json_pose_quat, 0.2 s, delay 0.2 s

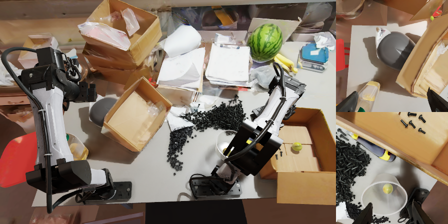R 174 -400 182, -6 -4 -100, -95 -32 7, 52. L 273 280 312, 48 2 -88, 3 -100 -1, 92. Camera -177 -34 865, 55 0 -83, -3 -100 -2
{"right": {"position": [0.174, -0.400, 0.182], "rotation": [0.034, 0.811, -0.584, -0.012], "gripper": 0.052}, "left": {"position": [0.273, 0.280, 0.312], "rotation": [0.008, -0.969, -0.012, -0.246], "gripper": 0.092}}

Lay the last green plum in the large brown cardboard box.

{"right": {"position": [0.170, -0.311, 0.155], "rotation": [0.046, 0.521, -0.852, -0.028], "gripper": 0.053}}
